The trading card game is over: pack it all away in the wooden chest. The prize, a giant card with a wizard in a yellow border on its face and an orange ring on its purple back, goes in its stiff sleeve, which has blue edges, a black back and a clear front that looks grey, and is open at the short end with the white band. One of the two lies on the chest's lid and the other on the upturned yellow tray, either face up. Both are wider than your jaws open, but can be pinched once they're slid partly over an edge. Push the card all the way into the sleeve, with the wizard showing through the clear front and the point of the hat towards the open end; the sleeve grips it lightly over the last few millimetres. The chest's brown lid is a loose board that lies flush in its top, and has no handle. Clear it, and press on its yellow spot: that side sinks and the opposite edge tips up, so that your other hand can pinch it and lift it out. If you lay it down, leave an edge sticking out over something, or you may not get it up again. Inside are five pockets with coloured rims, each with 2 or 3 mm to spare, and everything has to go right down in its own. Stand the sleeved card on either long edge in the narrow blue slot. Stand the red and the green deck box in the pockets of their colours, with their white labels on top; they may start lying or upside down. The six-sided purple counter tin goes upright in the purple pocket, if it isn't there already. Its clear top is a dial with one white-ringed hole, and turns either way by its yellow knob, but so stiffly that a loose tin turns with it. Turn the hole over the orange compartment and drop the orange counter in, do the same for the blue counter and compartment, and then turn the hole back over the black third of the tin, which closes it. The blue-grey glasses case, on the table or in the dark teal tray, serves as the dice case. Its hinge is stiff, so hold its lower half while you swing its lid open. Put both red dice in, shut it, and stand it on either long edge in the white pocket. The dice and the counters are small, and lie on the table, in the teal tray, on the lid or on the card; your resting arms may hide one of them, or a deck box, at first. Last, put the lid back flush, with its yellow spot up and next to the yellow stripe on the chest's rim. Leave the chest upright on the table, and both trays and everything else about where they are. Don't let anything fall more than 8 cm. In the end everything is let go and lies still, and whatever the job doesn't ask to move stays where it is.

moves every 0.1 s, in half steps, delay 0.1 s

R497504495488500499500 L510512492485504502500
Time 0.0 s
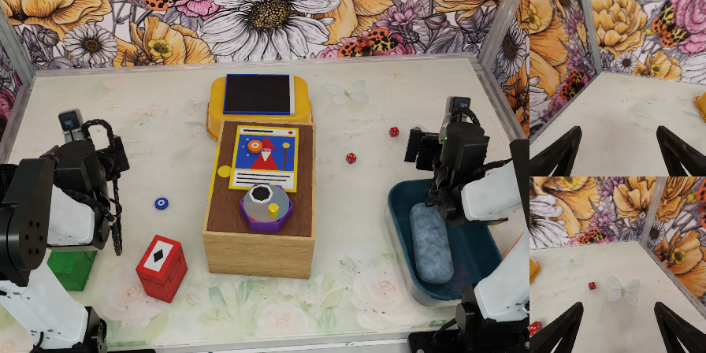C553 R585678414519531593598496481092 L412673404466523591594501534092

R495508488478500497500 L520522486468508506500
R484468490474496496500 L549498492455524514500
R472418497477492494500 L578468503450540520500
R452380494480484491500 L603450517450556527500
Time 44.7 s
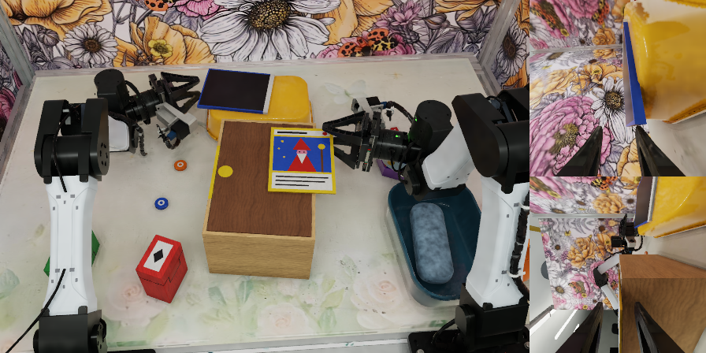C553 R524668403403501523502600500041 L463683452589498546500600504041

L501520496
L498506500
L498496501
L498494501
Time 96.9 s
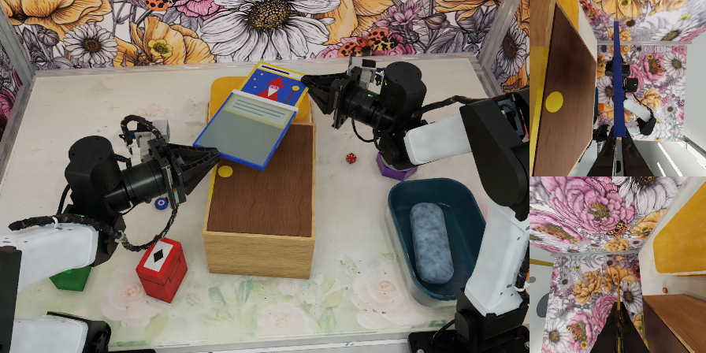C553 R514651421418502557500600496003 L479648375588502547501400503008

R485474459508504500498 L500488500509500498493
R491476469508506500498 L500490500509500498493
R496480476509506498498 L500492498506500500493
R496484476507504498498 L500494498
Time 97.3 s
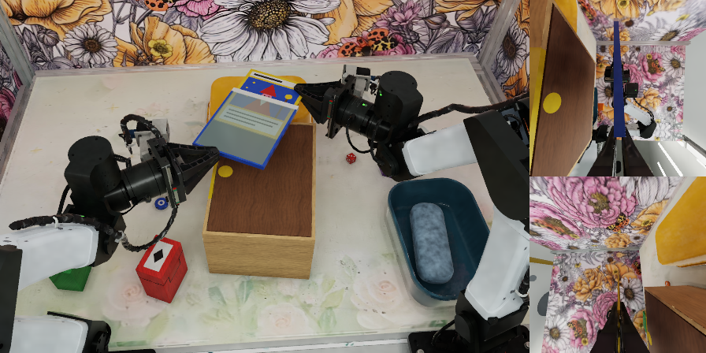C553 R511650415418502557499600496003 L479647375588501547501400502008

R494486476507502498498 L500494500
R496486476507502498498 L498494500
R494488476507502498498 L500496498
R494490474507502498498 L500496498
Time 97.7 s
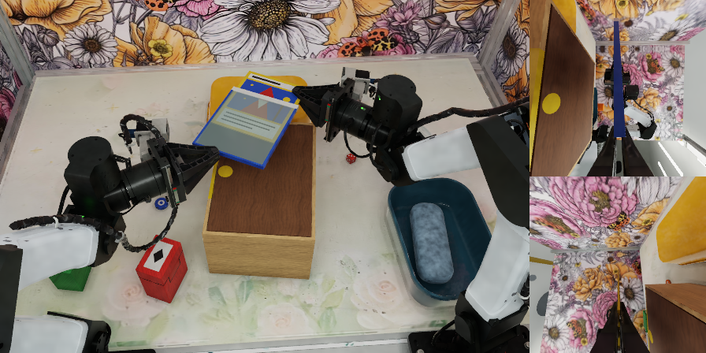C553 R510649412418501558500600497003 L479647375588501547500400501008

R495490478506502500498
R496490483506502500498 L498496500
R494488484 L498496501
R493488486 L500496502
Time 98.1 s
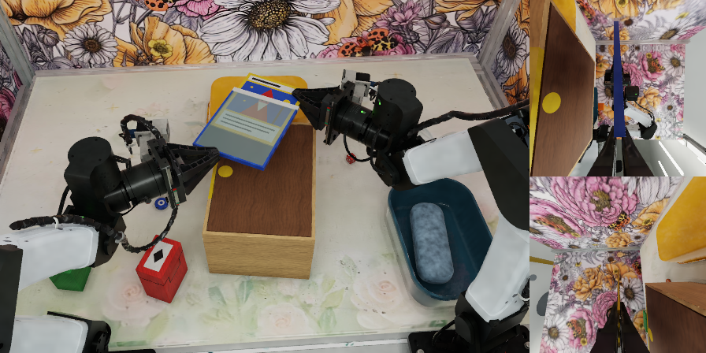C553 R510649411419501558499600498003 L479647374588501547501400500008

R493490486 L500496500
R493490486 L500496500
R493492488 L500496502
R494494490 L499500504
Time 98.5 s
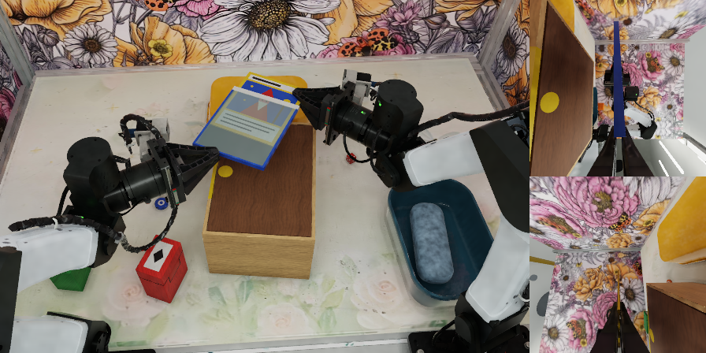C553 R510648410420500559499600498003 L479646374588500547501400499008

R494498490 L499502504
R494498490 L499502504
R494500492 L499502504
R495500495 L499502506
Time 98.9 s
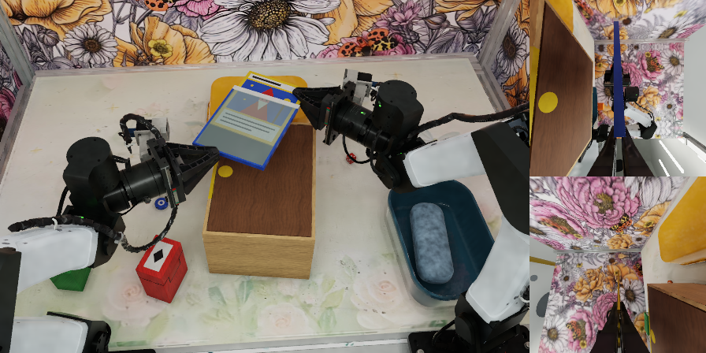C553 R510648410420500560499600499003 L479646374589500546501400499008

R495502495 L499502506
R495502495 L499502504
R495500495501496496530 L499502504
R495502495501496496530 L499502504
R502500500498500500520
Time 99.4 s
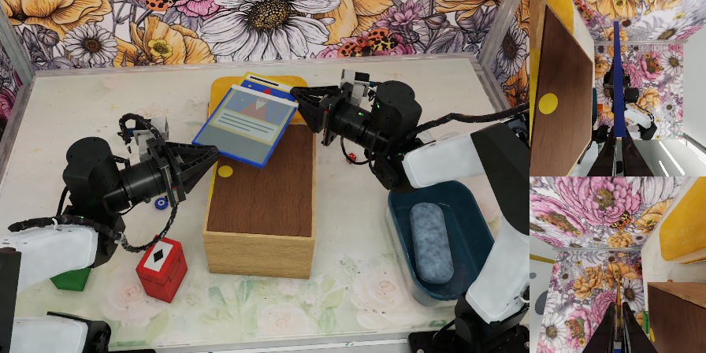C553 R507648407417500556501600502030 L479646375587500549500400499008

R515500514496506501500 L503504497
R517500515495506503500 L503504495
R514500512495506503500 L505504495
R512498511495506503500 L505502495
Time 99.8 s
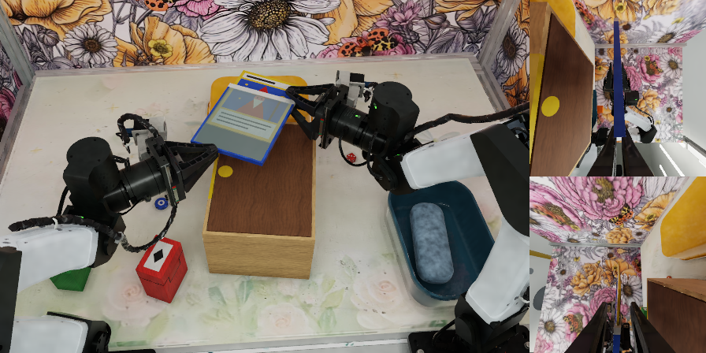C553 R507648408417500556502600501031 L478646375587500550500400500008

R508498508495504503500 L503502495
R505498505 L503500497
R505498505
R503498505
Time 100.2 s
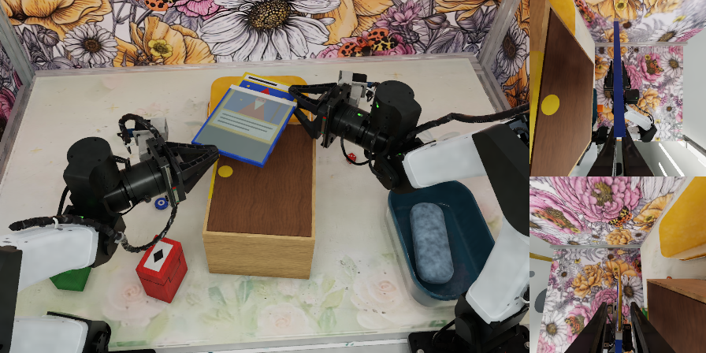C553 R508648408418501557501600499031 L479646375588500548500400500008

R501498504
hold
hold
hold
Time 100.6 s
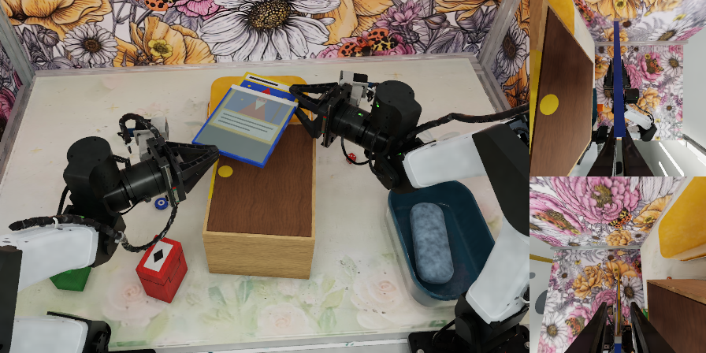C553 R508648408418501558500600499031 L479646375588500548500400499008

hold
hold
hold
hold
hold
